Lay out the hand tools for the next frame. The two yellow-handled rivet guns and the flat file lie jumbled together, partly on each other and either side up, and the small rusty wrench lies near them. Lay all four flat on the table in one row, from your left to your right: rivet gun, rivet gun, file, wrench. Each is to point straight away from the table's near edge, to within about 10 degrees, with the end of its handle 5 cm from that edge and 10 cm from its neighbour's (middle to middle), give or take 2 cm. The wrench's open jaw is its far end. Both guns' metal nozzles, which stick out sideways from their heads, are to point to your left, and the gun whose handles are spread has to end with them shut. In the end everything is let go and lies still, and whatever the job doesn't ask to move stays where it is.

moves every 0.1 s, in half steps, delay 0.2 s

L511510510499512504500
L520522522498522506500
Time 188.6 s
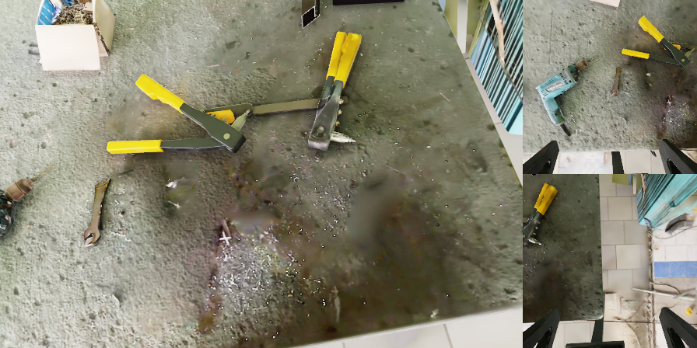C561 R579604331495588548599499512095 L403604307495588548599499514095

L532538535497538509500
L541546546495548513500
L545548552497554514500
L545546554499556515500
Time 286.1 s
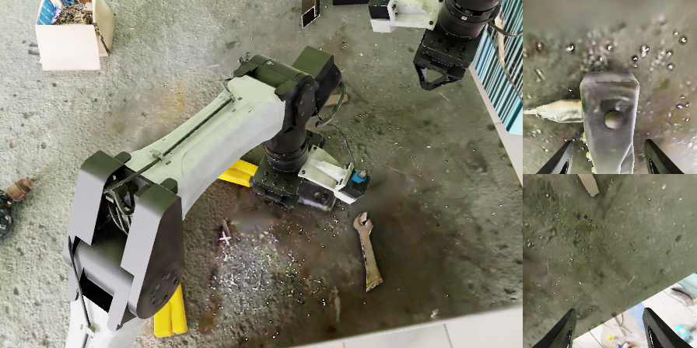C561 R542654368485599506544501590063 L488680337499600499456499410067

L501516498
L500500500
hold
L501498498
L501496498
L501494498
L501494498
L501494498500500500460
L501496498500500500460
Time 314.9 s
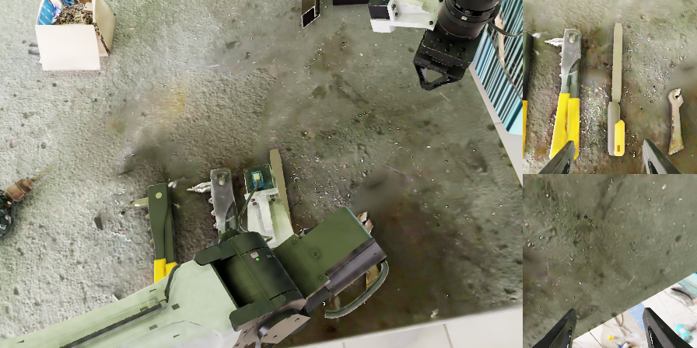C561 R542654368485599506544501590063 L484655303490583555599501516064

L484480498
L487482502
L489484502
L489484502
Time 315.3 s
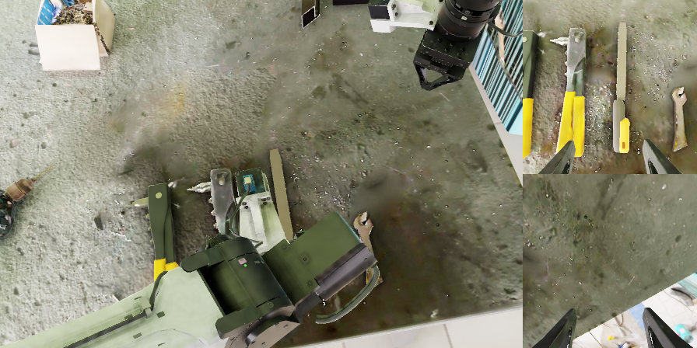C561 R542654368485599506544501590063 L483655302490583555599501516064

L490482503
L490482503
L492482504
L492480504
L492480504
L492480504
L492480504
L492482504
L493484502
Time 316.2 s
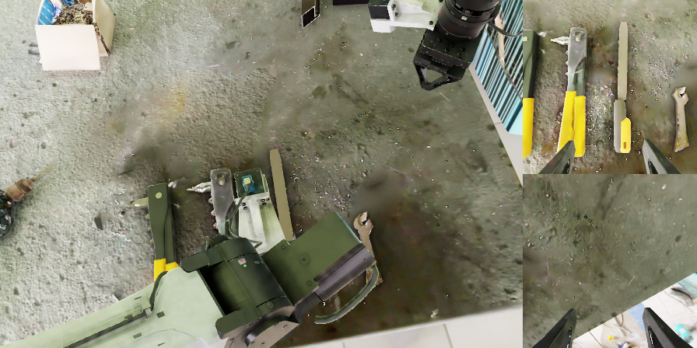C561 R542654368485599506544501590063 L482655302490583555599501516064

L496490501
L496496501
L496498501
L496498501
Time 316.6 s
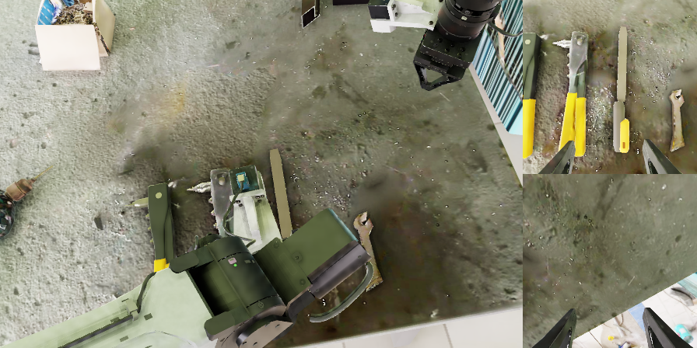C561 R542654368485599506544501590063 L482653302491583556599499517064

L496496501
L496498501
L496498501
L496498501
L496496501
L496496501
L497496501
L497498501
hold
hold
L497498501
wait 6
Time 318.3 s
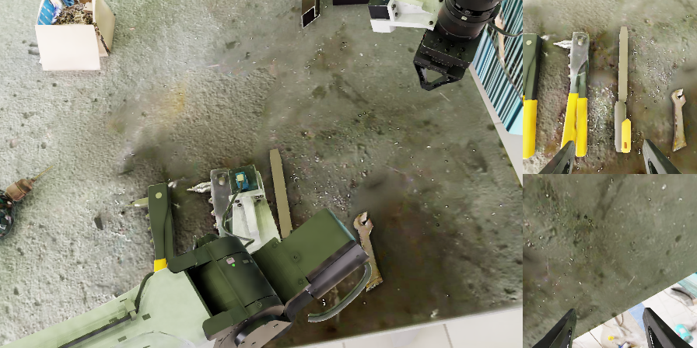C561 R542654368485599506544501590063 L481653302491583556599500516064

hold
hold
hold
hold
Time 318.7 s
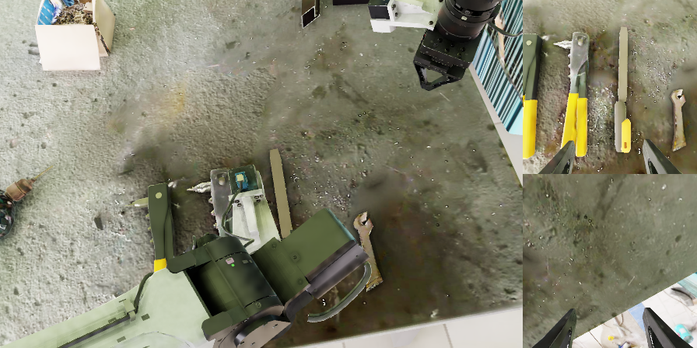C561 R542654368485599506544501590063 L481653302491583556599500516064

done
